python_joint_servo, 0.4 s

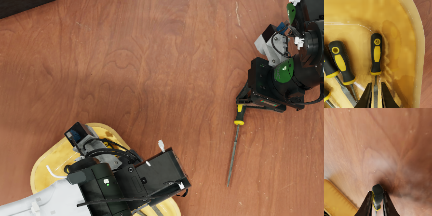R joints 17 132 102 -60 -29 13, 398 -104 18, -15 46 -87, 2 -88 -47, 16. L joints -53 98 56 -39 -18 -103, 231 79 31, 32 6 -94, 74 -63 22, 14. Camera 144 0 756, 28 5 -96, 18 -98 0
right.servo_j([0.290, 2.304, 1.779, -1.042, -0.510, 0.220])
right.gripper.move(0.016)
left.servo_j([-0.933, 1.718, 0.982, -0.673, -0.307, -1.802])
left.gripper.move(0.014)

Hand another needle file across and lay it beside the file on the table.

right.servo_j([0.288, 2.318, 1.787, -1.055, -0.513, 0.218])
right.gripper.move(0.030)
left.servo_j([-0.929, 1.798, 0.998, -0.678, -0.308, -1.798])
left.gripper.move(0.015)
